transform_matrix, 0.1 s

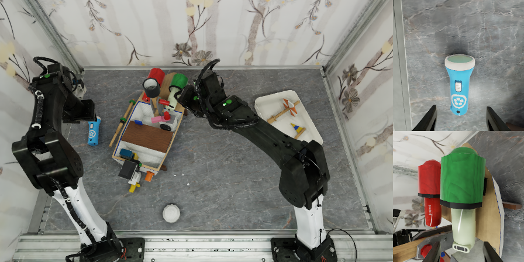R 467 86 175, 55 59 -60, -10 -66 -74, 46. L 430 441 97, 11 0 -99, 9 -100 1, 59. Camera 2 36 858, 45 0 -89, 0 -100 0
right matrix: 0.832 -0.100 0.546 0.467 -0.466 -0.661 0.589 0.086 0.301 -0.744 -0.596 0.175; gripper: 0.046
left matrix: 0.989 0.094 0.112 0.430 0.095 -0.995 -0.002 0.441 0.111 0.012 -0.994 0.097; gripper: 0.059

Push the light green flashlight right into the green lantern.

right matrix: 0.844 -0.081 0.531 0.472 -0.449 -0.650 0.614 0.093 0.295 -0.756 -0.585 0.163; gripper: 0.047
left matrix: 0.993 0.103 0.051 0.423 0.102 -0.995 0.005 0.443 0.051 0.000 -0.999 0.082
